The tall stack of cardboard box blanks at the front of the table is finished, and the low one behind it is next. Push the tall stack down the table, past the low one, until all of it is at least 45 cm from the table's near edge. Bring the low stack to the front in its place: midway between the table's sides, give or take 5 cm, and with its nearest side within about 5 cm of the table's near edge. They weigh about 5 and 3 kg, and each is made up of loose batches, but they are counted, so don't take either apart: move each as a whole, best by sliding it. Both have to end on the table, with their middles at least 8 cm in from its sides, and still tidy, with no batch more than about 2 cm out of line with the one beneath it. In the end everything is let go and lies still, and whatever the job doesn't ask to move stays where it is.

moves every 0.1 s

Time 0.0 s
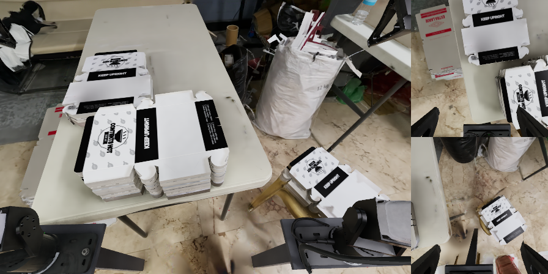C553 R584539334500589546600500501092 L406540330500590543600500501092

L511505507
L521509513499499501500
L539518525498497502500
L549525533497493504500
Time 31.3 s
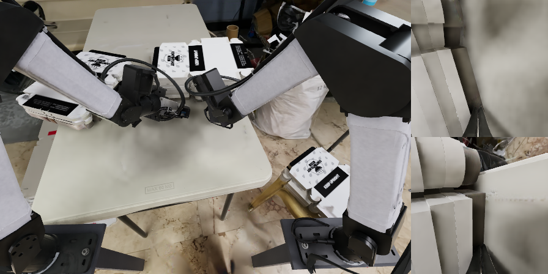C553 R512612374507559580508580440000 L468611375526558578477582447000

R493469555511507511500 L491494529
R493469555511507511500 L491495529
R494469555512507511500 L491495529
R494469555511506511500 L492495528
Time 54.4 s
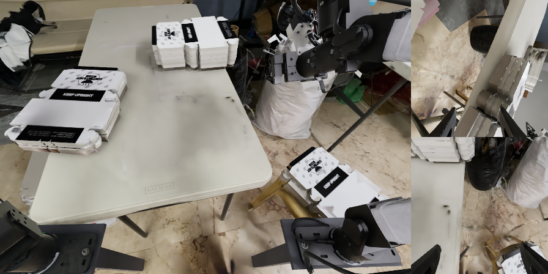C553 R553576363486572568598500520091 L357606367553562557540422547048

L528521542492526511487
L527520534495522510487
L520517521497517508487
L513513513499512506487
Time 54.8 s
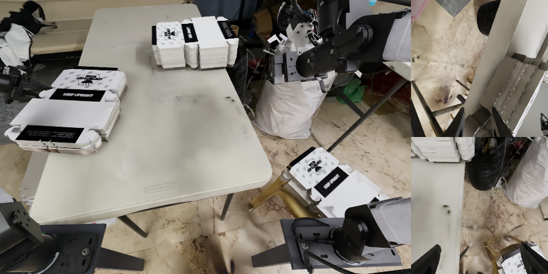C553 R553576363486572568598500520091 L366610378560570540554429544028

L506510507501508504487
L502508503501506503487
L502508500501505502489
L502508501502504502491
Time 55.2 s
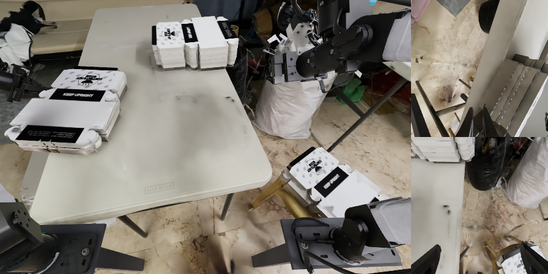C553 R553576363486572568598500520091 L366610379559571538557430543008

L503508500501504501494
L504508499501504501495
L504507499500503500500
L504505499
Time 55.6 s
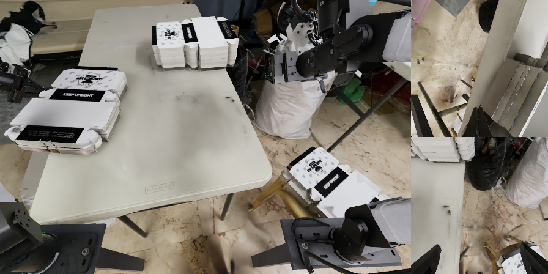C553 R553576363486572568598500520091 L366611379559572537559430541000

L503505499
L501502500
hold
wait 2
L503498504502499501500
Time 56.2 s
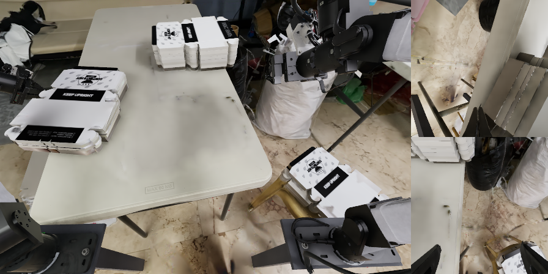C553 R553576363486572568598500520091 L367613379560572536559430540000

L506497507503499502500
L514493502500499500500
L517479499
L515471502502499500500
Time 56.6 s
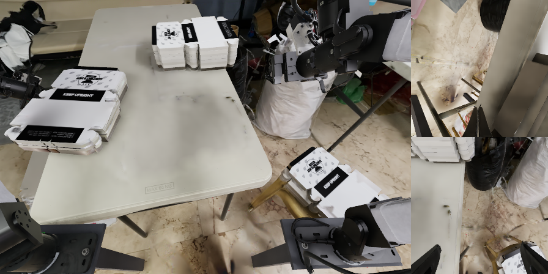C553 R553576363486572568598500520091 L370618379560572536559431541000

L516469503502500498500
L522471504502501494500
L527472504502502492500
L532470504502503491500
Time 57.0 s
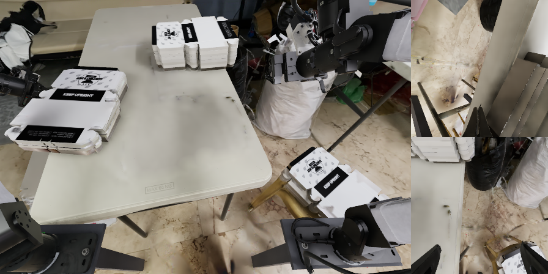C553 R553576363486572568598500520091 L371616379559572536559431541000

L536469503503505490500
L543469506505510492500
L548469508508515495500
L553470512511520500500
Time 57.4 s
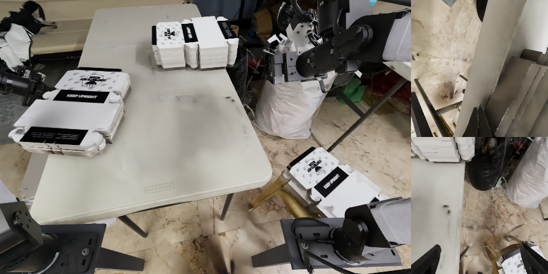C553 R553576363486572568598500520091 L376615378563571531561430537000

L556472515513524503500
L563472516514527503500
L575472518515531501500
L587471519515533497500
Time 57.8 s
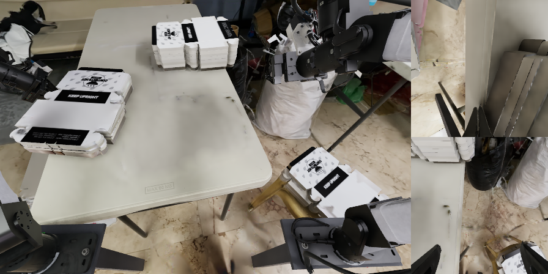C553 R553576363486572568598500520091 L376614378554581523579442519000

L598471519515534493500
L610472519514534487500
L622472519513535482500
L633473517512537479500
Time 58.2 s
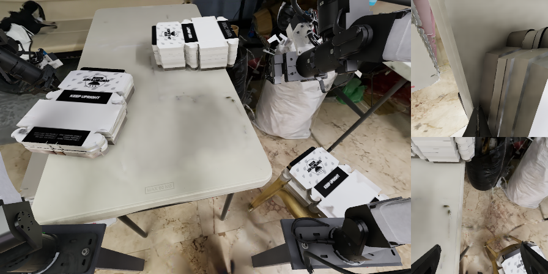C553 R553576363486572568598500520091 L380613380546587517588453499000

L500500500500500500500
L500500500500500500500
L495499498498495499500
L495499498499496499500
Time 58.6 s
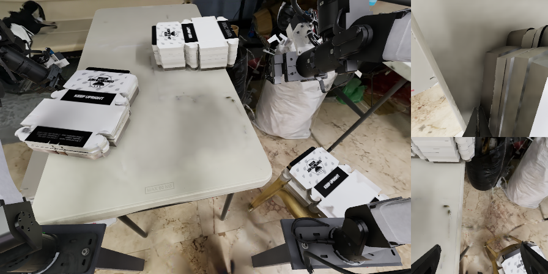C553 R553576363486572568598500520091 L383613381547587515588453494000

L496499498499497499500
L496499497499497499500
L494497499500496496500
L491492499501494492500
L489490502503493490500
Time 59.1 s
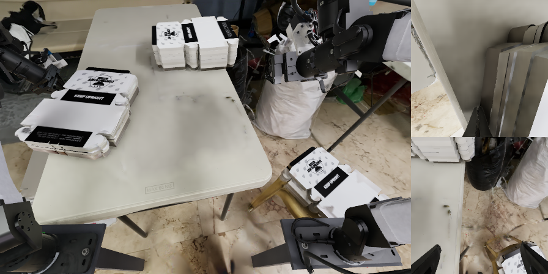C553 R553576363486572568598500520091 L382612380550586515587450497000

L490491505505494493500
L495493506504496495500
L500494504502498497500
L500495505502498498500
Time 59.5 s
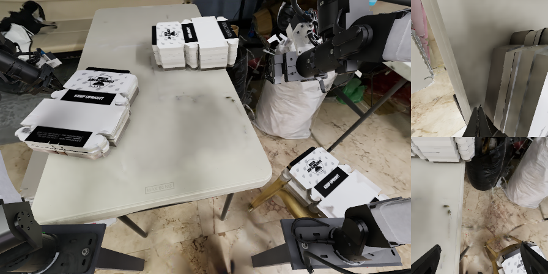C553 R553576363486572568598500520091 L380612380552584518585447499000

L500495504502498498500
L500496504502498498500
L500496503
L500497502
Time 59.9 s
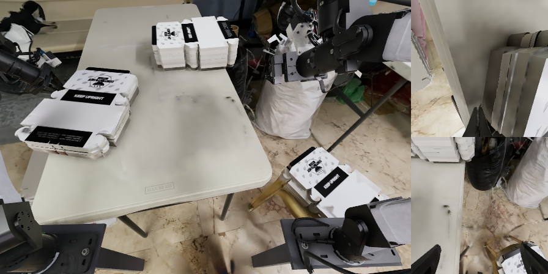C553 R553576363486572568598500520091 L381611381553582519584446499000

L499497502
hold
hold
hold
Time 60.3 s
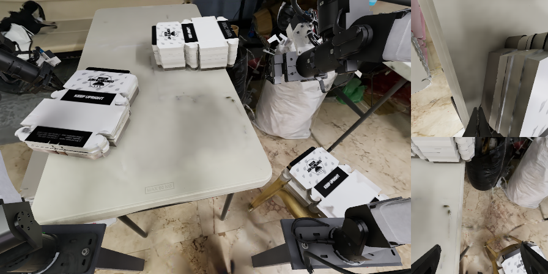C553 R553576363486572568598500520091 L381610381553582520584446499000

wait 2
L500501502502500501500
L501501505504499501500
L507501499
L512494491499499499500
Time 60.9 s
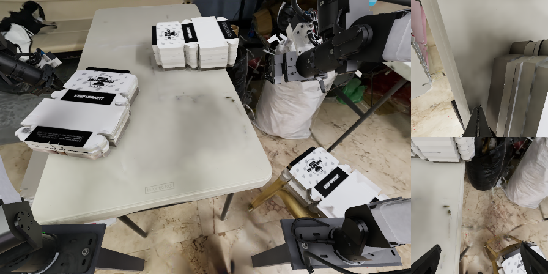C553 R553576363486572568598500520091 L381613382553581523584445499000

L515491490498501498500
L516490493498502497500
L522485496499503495500
L529481497500503493500
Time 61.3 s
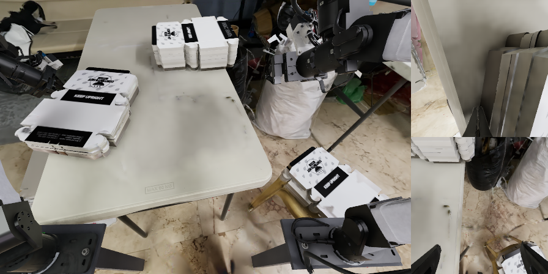C553 R553576363486572568598500520091 L383613380556580522582442501000

L529480499501503493500
L531479499501503492500
L536477498500503490500
L541474498499504488500
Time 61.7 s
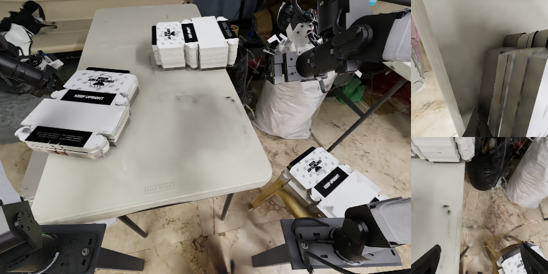C553 R553576363486572568598500520091 L384612380557579522581441501000

L547475498498504487500
L551477500497504486500
L554479503497504486500
L556480504497504486500
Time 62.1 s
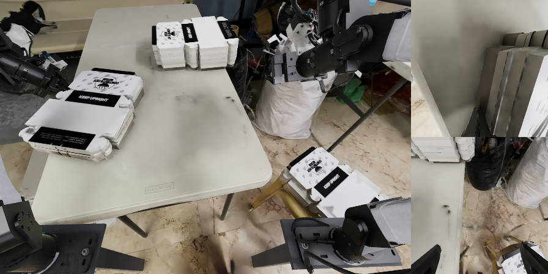C553 R553576363486572568598500520091 L389611379562577518578437503000

L557482504497504486500
L557484504496504485500
L556486502495504485500
L556488501494504485500
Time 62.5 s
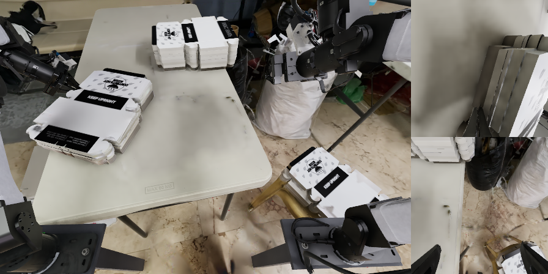C553 R553576363486572568598500520091 L397609380566574514574433504000

L555490501494504486500
L553493500494504486500
L551496499494504488500
L549499499494505489500
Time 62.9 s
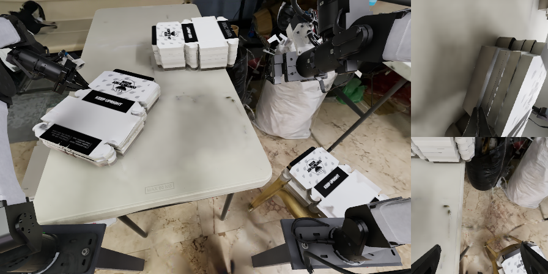C553 R553576363486572568598500520091 L405608380571570510570429506000

L541499499495504490500
L532499499497503492500
L514502503500502497500
L501506505503501502500
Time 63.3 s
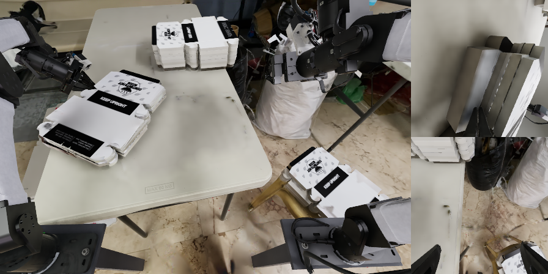C553 R553576363486572568598500520091 L409608380573568508567426507000

L493509508504500504500
L485511507504500507500
L487511503502500507500
L490511501501501506500
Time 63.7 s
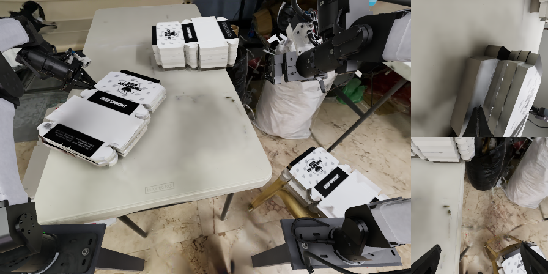C553 R553576363486572568598500520091 L408608383572568511568427503000

L492511498499501506500
L492511497499501506500
L493511497499501506500
L493511497498501506500
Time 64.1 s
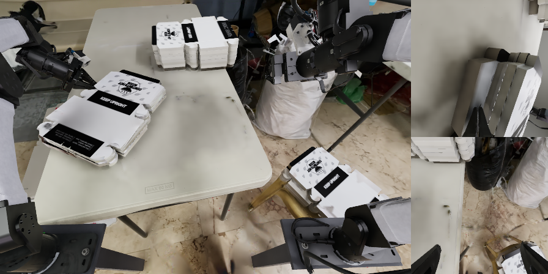C553 R553576363486572568598500520091 L408608384572568513568427502000

L494510495497501505500
L494510495497501505500
L494510495498501505500
L494510496498501505500
L494510495497501505500
L495510495497501505500
L494510496498501505500
L494510495498501505500
L495510495497501505500
L495510495497501504500
R487505499497501503500 L495505497496498504500
R473510498494502506500 L495500499495496505500
R450519497489506511500 L488499500494494505500
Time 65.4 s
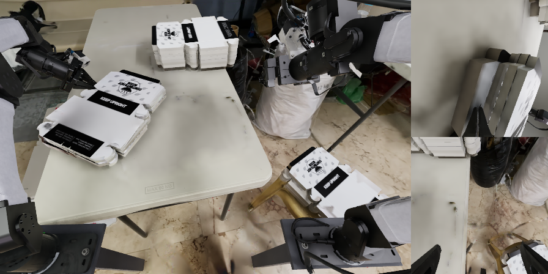C553 R546580361483575563597504522091 L407608384572569513569427505000

R436521499486510514500 L481498501495494505500
R427521501484514516472 L476500502495493504500
R427522501482517517472 L478503502496492499500
R427522502482519516460 L488506502496492497500
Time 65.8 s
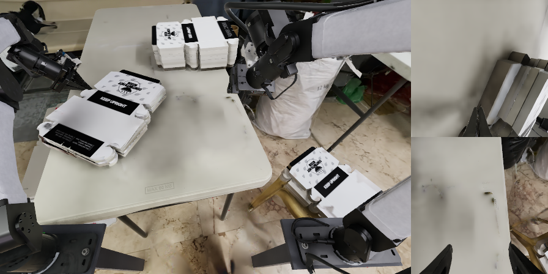C553 R521590359476585548597520513056 L398611384564575513574434514000

R427523502482520516468 L499503502497492496500
R425524501481520515460 L508498501499494495500
R425526500480520514471 L513494497499496494500
R423527499479520514481 L512493496499498496500
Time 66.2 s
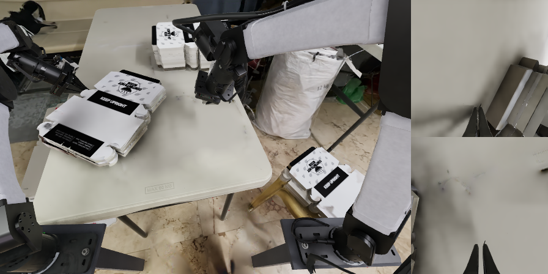C553 R496600358474591533595530492002 L397613384564575516572434519000

R421528498479519514500 L512493496499499496500
R429525497480518512500 L511493497499500496500
R436523497482516511500 L511493497499500496500
R453516499486513509500 L510493497499500496500
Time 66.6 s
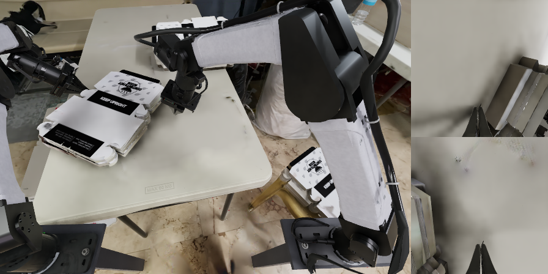C553 R474610357470594518590535472000 L397613384565574517572433520000

R465511500489510507500 L510493497499500496500
R481505500493507504500 L510493497499500496500
R489501501497504503500 L509494498
R494500500498503502500 L507494500
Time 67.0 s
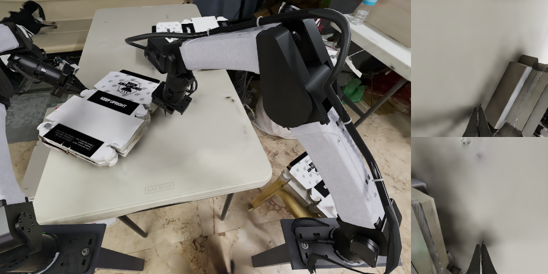C553 R468612357468594515586535464000 L398613383566574516570432521000

R496500500 L506494501
R496500500 L505494502
R497501500 L504494502
R497502499 L502495502
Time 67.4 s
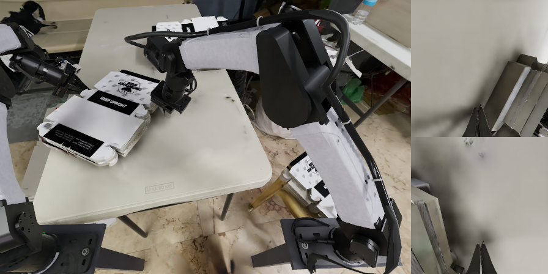C553 R468611357467593514585536462000 L399613383566573515570432521000

R498502499 L500495502
R499502499 L499495502
L499495502
L499495502
L499495502
L499495502
L499495502
L499495502
L499495502
R498499501499500499500 L501495503503500501500
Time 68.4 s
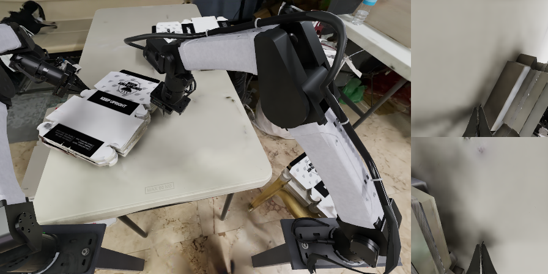C553 R467612357467594514585535462000 L399613383566573515570432521000

R495499501 L503494505504499501500
R489498505 L506496500
R485497507501500501500 L510499496499500499500
R483495507503499504500 L512503494497501497500
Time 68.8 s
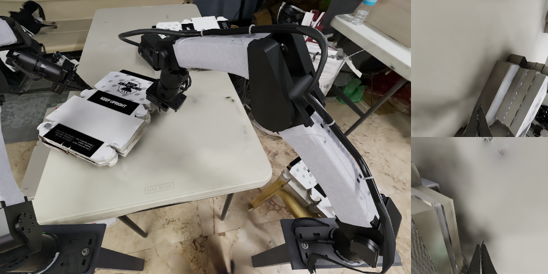C553 R464611359467593514585536462000 L400610383565574518571432519000

R484494506504499505500 L511506495497501497500
R483489506505499507500 L510506494496501497500
R482486507505498508500 L510505494496501497500
R485487504504498506500 L509504496497500497500
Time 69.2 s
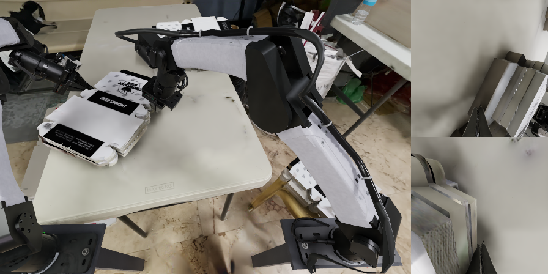C553 R460609360463591516584540463000 L402610383566573517570432519000

R483485505504498507500 L508505497498500497500
R481482506505498509500 L509505496497501497500
R478480506506498510500 L511504495497501496500
R478480506505498510500 L510504496497501496500
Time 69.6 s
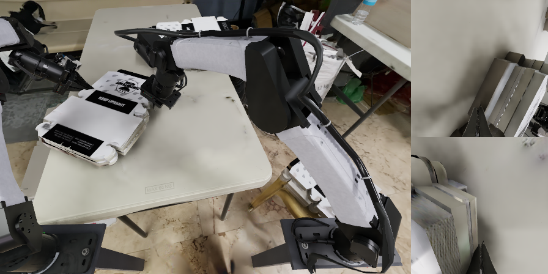C553 R459608362461590518583543464000 L402610383566573517570432519000

R478480505504498510500 L511504496497501496500
R475480507504499510500 L511504496497501496500
R472480508505499511500 L511504496497501496500
R471480508504499512500 L511504496497501496500
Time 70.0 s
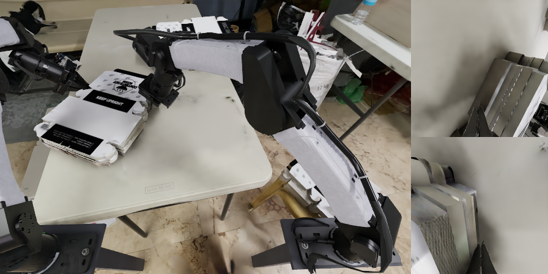C553 R456609364458589520581546464000 L402610383566573517570432519000

R473480505504499511500 L511505496497501496500
R474480504503499510500 L510504496497501496500
R474480502503499510500 L510504496498501497500
R475479502504498510500 L510504497498501497500
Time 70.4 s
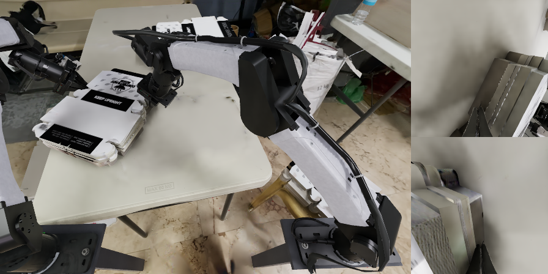C553 R455609365458588521580547463000 L402610383566573517570431520000

R475478501504498510500 L509504497498501497500
R485487499502499506500 L506504499
R495495497500500502500 L503504500500500499500
R503501495498501498500 L500504502501500500500
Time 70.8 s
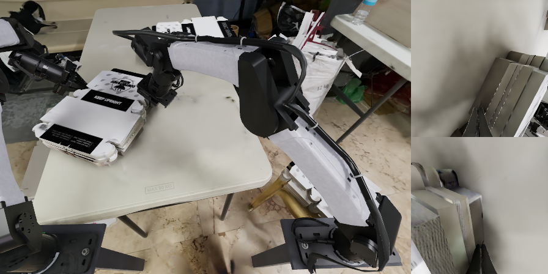C553 R455609365458588520580547462000 L402610382567573517570431520000

R510507494496502495500 L498505502501500501500
R509507495497502495500 L498504502
R504503499 L498504502
L498504502
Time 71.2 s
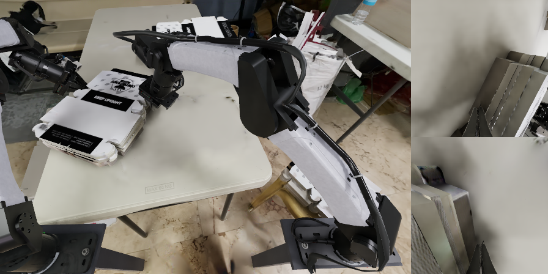C553 R457610363461590518581543460000 L402610382567573517570431520000

L498504502
L498504502
L498504502
L499504502
L499504501
L499503501
L499503501
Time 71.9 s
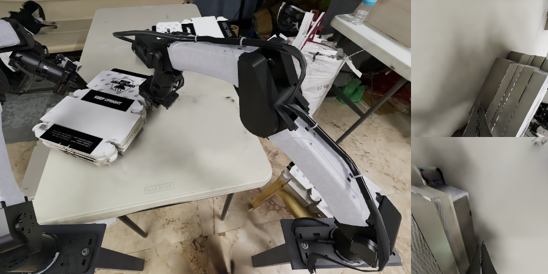C553 R457610363462591518581542460000 L402610382567573517570431520000

L499503501
L499503500
L499503500
L499503499
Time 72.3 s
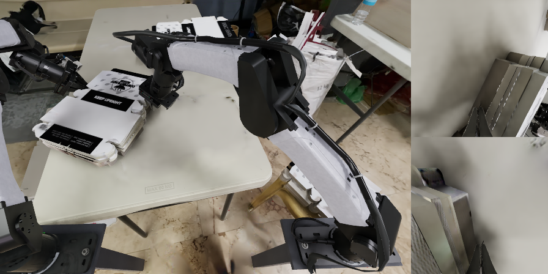C553 R457610363462591518581542460000 L402610383567573517570431519000

L498502499
L499502499
L498502499
R503499499 L497504500
R505498498 L496505501
R514494498501498499500 L496506502
R520484500505497500500 L495507502
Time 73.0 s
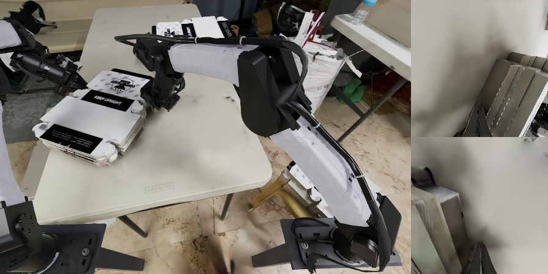C553 R459612362463591518582541460000 L402611383567573517570431520000

R543474501510494497500 L495505503
R561464502516491494500 L495502503
R577455508520489492514 L495501504
R581447514524488492512 L494501503
